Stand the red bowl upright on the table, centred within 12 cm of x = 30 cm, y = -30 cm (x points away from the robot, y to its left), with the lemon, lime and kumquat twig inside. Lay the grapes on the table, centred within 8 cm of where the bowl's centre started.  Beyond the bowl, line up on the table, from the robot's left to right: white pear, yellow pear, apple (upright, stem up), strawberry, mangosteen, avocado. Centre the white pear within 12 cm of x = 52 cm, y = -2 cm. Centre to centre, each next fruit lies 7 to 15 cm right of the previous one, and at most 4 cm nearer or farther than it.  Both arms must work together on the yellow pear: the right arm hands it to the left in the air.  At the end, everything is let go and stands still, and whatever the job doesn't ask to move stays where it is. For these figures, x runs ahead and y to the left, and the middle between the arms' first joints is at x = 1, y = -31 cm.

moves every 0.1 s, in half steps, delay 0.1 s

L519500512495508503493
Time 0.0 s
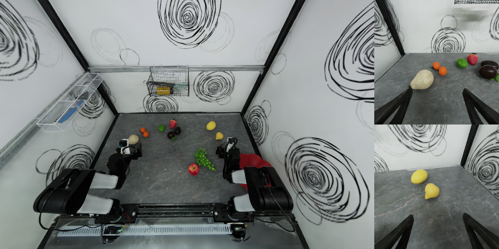C550 R564681357509534594599503489091 L413673354504519598600499496090

L538498521489516509493
L567492539480532517500
L591480552474546523500
L599484554466556529500
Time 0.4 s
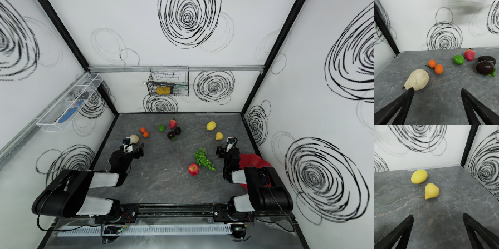C550 R564681357509534594599503489091 L418673358511526596599502488084

L603502544455562535500
L602520533448566537500
L602530524444570539500
L600540517440570537500
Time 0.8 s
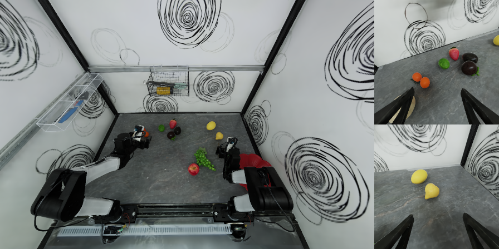C550 R564681357509534594599503489091 L432667370531542585591513461084

L597540509438570539500
L592532502444568536500
L586528497447564533500
L579528490449558530500
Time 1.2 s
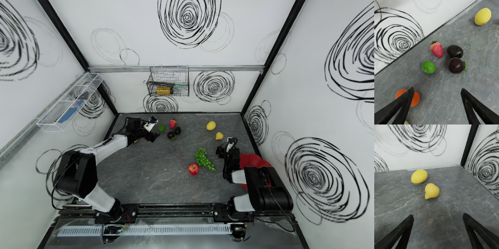C550 R564681357509534594599503489091 L447668379544566561571515432084

L573524487452554530500
L567520485456548525500
L561516482459544522500
L547516475464534516500
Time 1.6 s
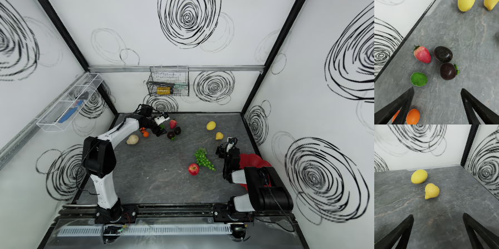C550 R564681357509534594599503489091 L459669385545581537551511415084

L535514470468528512500
L518514462475518507500
L509508465480512504500
L505506467486508501500
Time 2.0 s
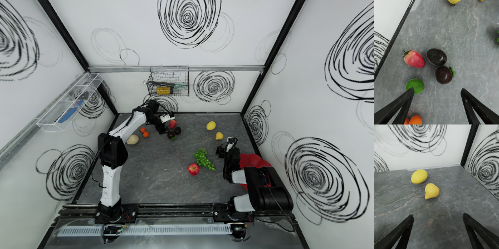C550 R564681357509534594599503489091 L464671385543587524541505409084

L507502477490506499500
L510500482493506496500
L511498485494506497500
L511498488494506497500
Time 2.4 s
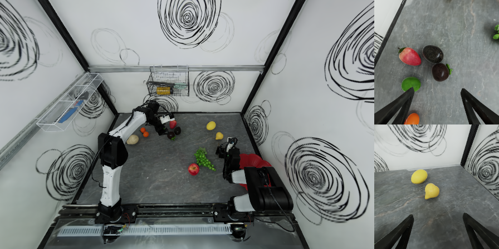C550 R564681357509534594599503489091 L464671383542588521539502408084

L509498492
L507502495
L500504497
hold
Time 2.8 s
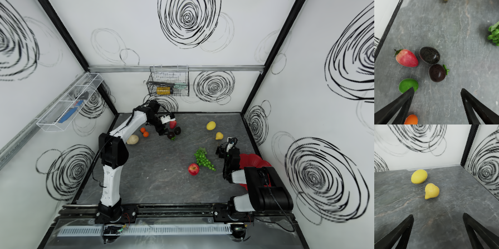C550 R564681357509534594599503489091 L465671382544588518537500407084

hold
hold
hold
R500492494497500497467 L503534505
R498482487493500493467 L508568509499498501500
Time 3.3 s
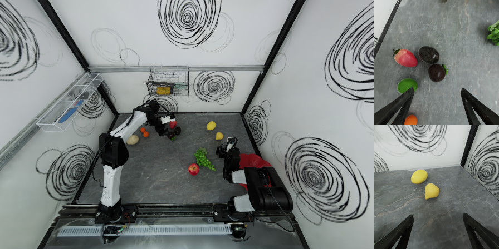C550 R564681357509534593599503489084 L465671382544588517537500407084

R497474465484502485482 L518608513
R494470449479502479500 L528630517
R493484432466504472500 L531616520
R500506422454506467500 L531588522507496498500
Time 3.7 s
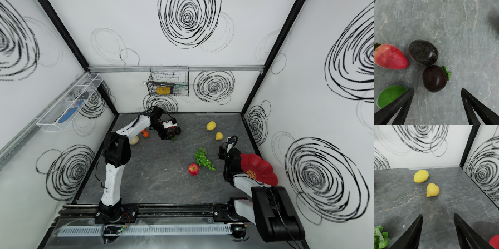C550 R562675352510537592599498490059 L467687381543589513536497407084

R502520413444508461500 L520544523510494498500
R507524405440508457500 L510518522510494498500
R510524396436510451500 L504506517507494498500
R515520390435512447500 L499508510503494500500
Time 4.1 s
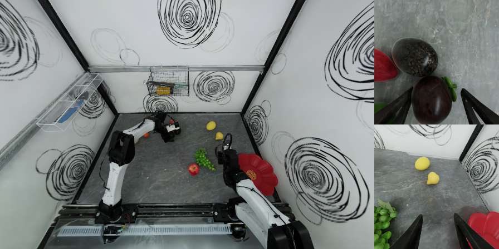C550 R559674341516553583598480493059 L471694383544589515535498406084

R520516384433512443500 L497510506501494501500
R526512381434516441500 L496512504501494501500
R533508376436518440500 L496512504501494501500
R534504372437518438500 L497512503
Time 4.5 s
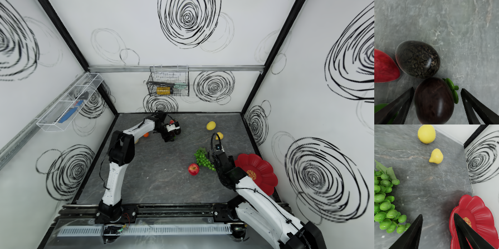C550 R555676327529570565590457506059 L471695384544588516536499407084

R538496359438518437500 L496508502500496503460
R538484349438518434500 L497504503500498503460
R542476360450518439500 L499504499499498501460
R546470377460520448500 L499504499500500503460
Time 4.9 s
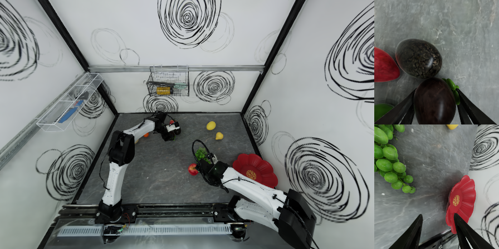C550 R552679309549577542575439524059 L471695384544588517538499407063

R548470414475520465500 L494478497500500503460
R541470445487518475500 L491450495500500503460
R535472470493512483500 L485404492
R527474479495508485500 L481358491
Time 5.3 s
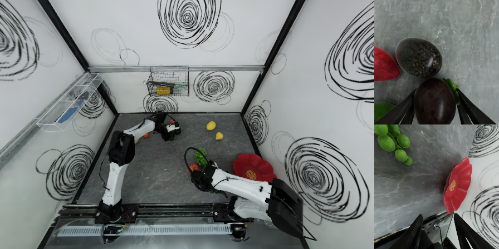C550 R555678299560574530569433526059 L470695384543589516538499408062

R525476484495504485500 L483340492
R523478486495502485500 L482342487
R522480487494500486500 L483384480
R519484488494500486500 L483418480
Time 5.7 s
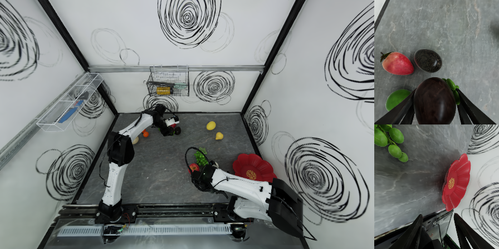C550 R556677297562573528569432525059 L470680385542589517538499408062

R515488492495500490500 L485440481
R510492495497500492500 L487444488
R507496498 L490442493507502495490
L490442496507502495490
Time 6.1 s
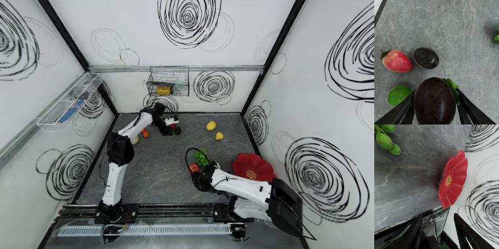C550 R558675296566570527565429526059 L469678383541590514538497408062

L493444499510502495490
L497454503508502494490
L503474500504502496490
L506496500
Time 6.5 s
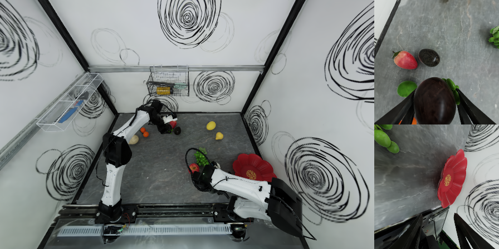C550 R558675296566570526565429526059 L468670383542589518538500408062

L504510498
L504512498
L503510500
L503510500
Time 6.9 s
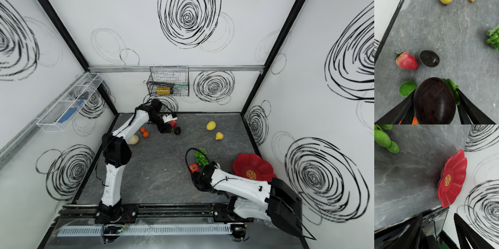C550 R558675296566570526565429526059 L468669383543589518538500407062

L501510501
L501510501
L501510501
L501512501
L501510501
R521524513 L529518494
R542548522500502500500 L557526487
R561568528 L604538477
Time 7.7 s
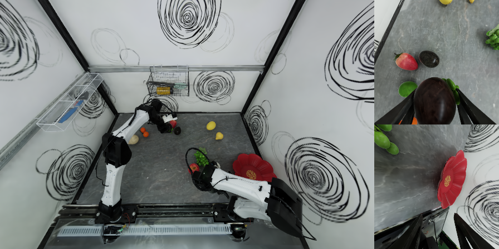C550 R560676297567570526565428526059 L469669383544588517538499407062

R563574532 L644548468
R546566539503490505500 L655574467
R536558540506488505500 L645590476503492503490
R523546540506486505484 L589598502504488501490
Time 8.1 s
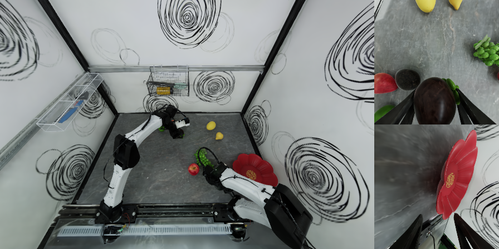C550 R572686299569570520566428524059 L492677374544589512532497405062

R519538536506486503484 L546600520507486501490
R510528531506488503485 L509588529507486501490
R507522525506490503493 L497576530507486501490
R504514520506492503494 L497548524507490501490
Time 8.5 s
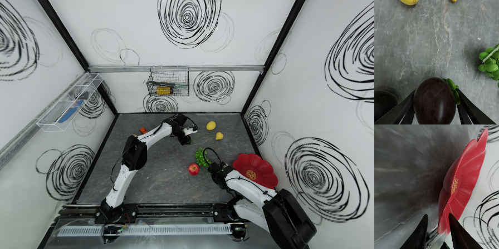C550 R575692302567571523566429526039 L501691372544589512533497406062

R502512513504494501500 L497526521507492501490
R501508511504496501500 L495516517507492501490
R502508507 L492518515506492503490
R502508504 L491520510503492503490
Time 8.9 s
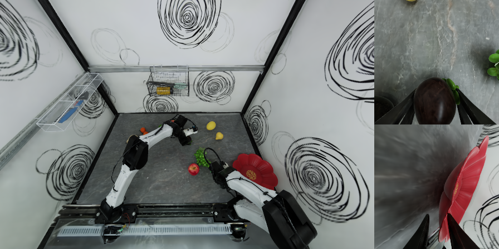C550 R576693303566571525565429527035 L502694374545588515534498406062

R503508503 L491516510502492504490
R503506503 L492512509503494503514
R504506501 L493508507503494503513
R501506501503500500465 L488488505503496503511
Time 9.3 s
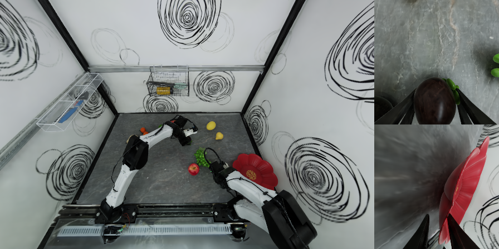C550 R576693304566571525565429527035 L502695374544588516536499407069

R500504503504500501465 L483466501
R499500504504500501486 L474422493
L465382485
R491480498 L470350465503496500500
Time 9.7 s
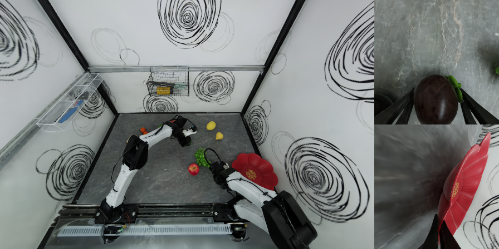C550 R577693304567570526565428526005 L499696374542590515537498407074

R484456494 L480328450507496495500
R475418491 L493352421507494495500
R468390488 L499396400503492497500
R475392480 L514448365496492502515
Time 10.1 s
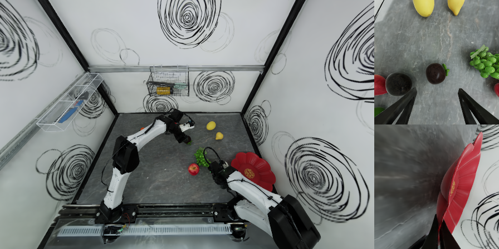C550 R573687305565570529565429526004 L495675369543588519541500409074

R487404470493506496497 L527470353497490500515
R502440464490508493497 L533472352500488497508
R508464470490508493497 L536460358505484491500
R509482478493506496497 L536452366508482488500
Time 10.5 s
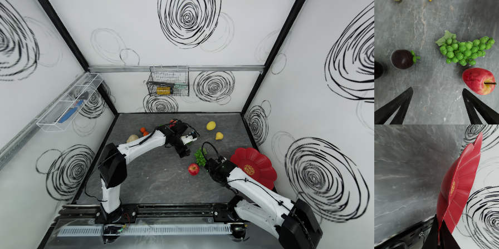C550 R570675304565570529566429525004 L498675343538591514542496409089

R505486486494504497497 L536456366508480488500
R501486490 L529462392507480490500
R501486493 L522468415505482491500
R500488494 L510472458507484493500
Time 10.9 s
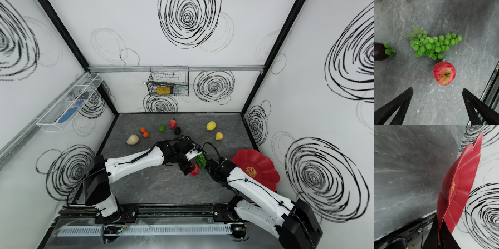C550 R570674302566570527565429526004 L504672320539591516545496411089

R500492497 L501476487505488494500
L497474503505490494500
L497474503505494494500
L497474500505496494500
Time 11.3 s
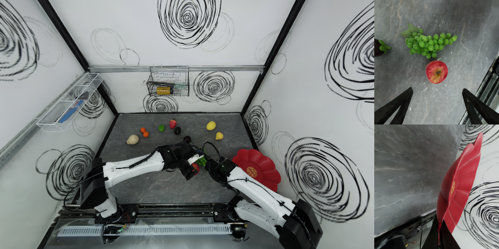C550 R571672301566570526565429526004 L505672316539590518550496413089

L499474499505498494500
L499478499504500496500
L500486500
hold
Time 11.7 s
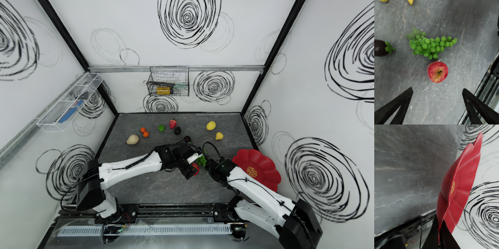C550 R571672301566570526565429526004 L505669317541589521551497414089

hold
hold
L509536505
L520568510503500500500
L529606515
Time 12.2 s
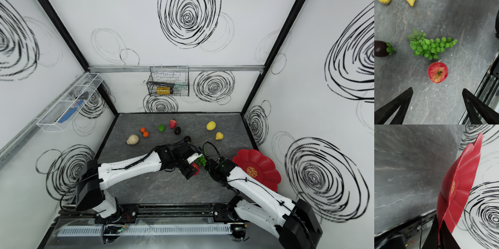C550 R571672301566570526565429526004 L505670317541588521551497414089

L536634519
L538626518
L535604515
L529558513
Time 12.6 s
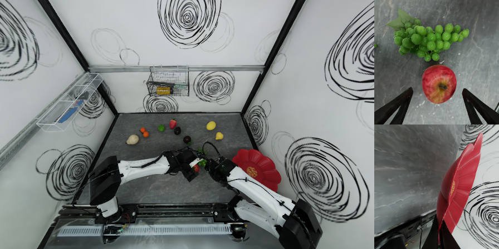C550 R571672301566570526565429526004 L508688319539590521551498414089

L523532510
L514520505
L508524500
L503528497
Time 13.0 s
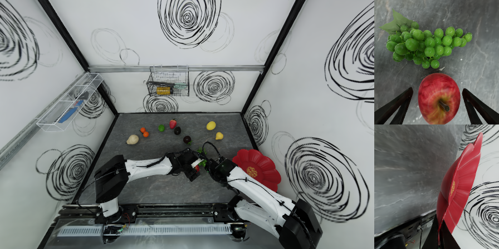C550 R571672301566570526565429526004 L511690320542588523551498414089

L501530496496500504500
L501530496496500504500
L501532496495500506500
L500532494495502506460
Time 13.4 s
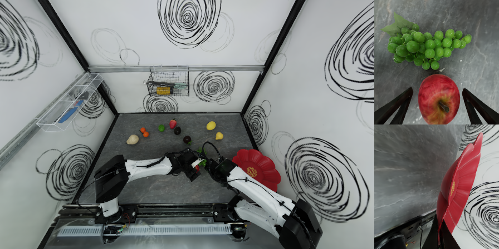C550 R570672301566570526566429526004 L511690321543587524551498414089

L500532494495502506460
L501524496496502504460
L500520497497500503460
L496492496497500503460
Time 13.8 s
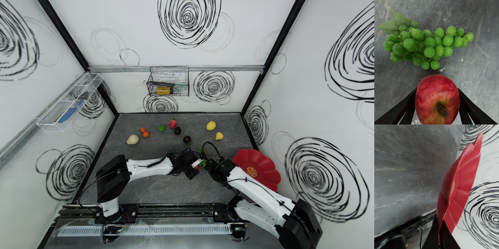C550 R570672301566570526566429526004 L511691321542588523551498414065

L491464492496500504460
L485418489
L481374488
L482354490
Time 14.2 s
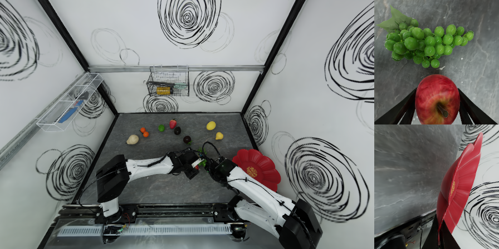C550 R570672301566570526565429526004 L510689320539589522552498414065

L479348487
L478390486
L478436486
L479466487
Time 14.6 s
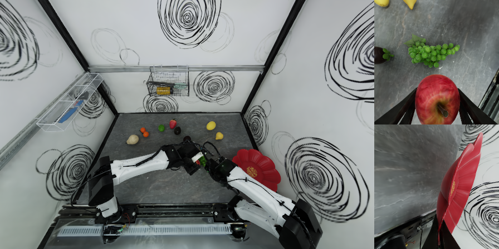C550 R570672301566570526565429526004 L510673320541588523552498414065

L485468489
L491464492
L494462495
L498462496503502494490
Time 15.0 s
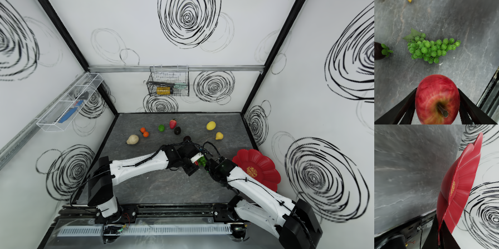C550 R570672301566570526565429526004 L508673319538590521552498414065

L501464499504502493490
L503476500503502494490
L501492499
hold
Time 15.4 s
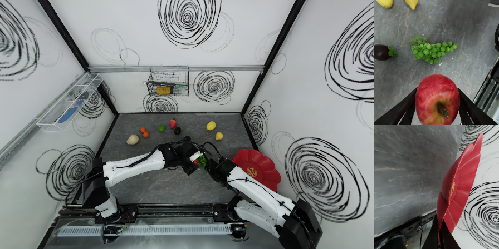C550 R570672301566570526565429526004 L508668319541589522552498414065

L501506499
L501504501
L501504501
L501504501
L501504501
L501504501
L501504501
L501504501
L500506500
L500506500
L480510520501498501490
L460512539501496501490
L429520568500492500490
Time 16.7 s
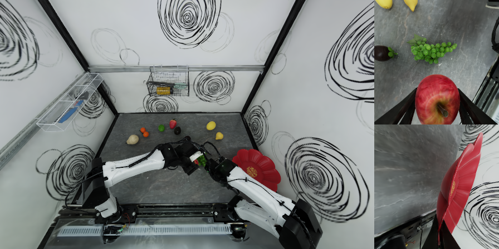C550 R570672301566570526565429526004 L508668319541589522551498414065

L400524593500488500490
L387516603501488499490
L391506601504490496490
L396502598505492494490
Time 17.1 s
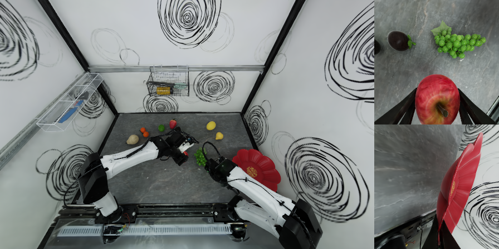C550 R570672301566570526565429526004 L492673335536590523559497419065

L398508593505492494490
L398512593505492497490
L396518592503494497490
L398524593501494499490
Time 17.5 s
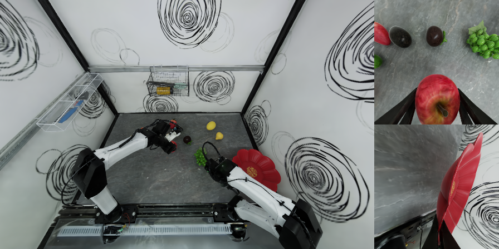C550 R570672301566570526565429526004 L473673352535589529566498425065

L402530598501494499490
L410544597501494499490
L419556594503496497490
R479490503500496500497 L451576566
